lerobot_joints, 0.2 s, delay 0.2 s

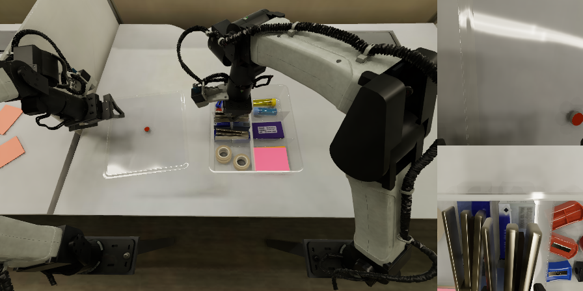R joints 36 132 118 -73 -6 -56, 364 -31 84, -3 10 -99, 100 3 -2, 30. L joints 12 100 63 -39 17 0, 357 339 66, 30 -23 -93, 14 -95 28, 93. Camera 51 1 548, 42 1 -91, 1 -100 -1
{"right_j1.pos": 35.6, "right_j2.pos": 132.0, "right_j3.pos": 117.5, "right_j4.pos": -73.4, "right_j5.pos": -5.6, "right_j6.pos": -55.8, "right_grip.pos": 31, "left_j1.pos": 12.3, "left_j2.pos": 99.7, "left_j3.pos": 62.9, "left_j4.pos": -38.9, "left_j5.pos": 16.8, "left_j6.pos": 0.1, "left_grip.pos": 99}

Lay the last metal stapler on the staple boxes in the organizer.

{"right_j1.pos": 35.5, "right_j2.pos": 131.6, "right_j3.pos": 112.2, "right_j4.pos": -67.8, "right_j5.pos": -5.8, "right_j6.pos": -55.9, "right_grip.pos": 16, "left_j1.pos": 12.3, "left_j2.pos": 99.7, "left_j3.pos": 62.9, "left_j4.pos": -38.9, "left_j5.pos": 16.8, "left_j6.pos": 0.1, "left_grip.pos": 100}
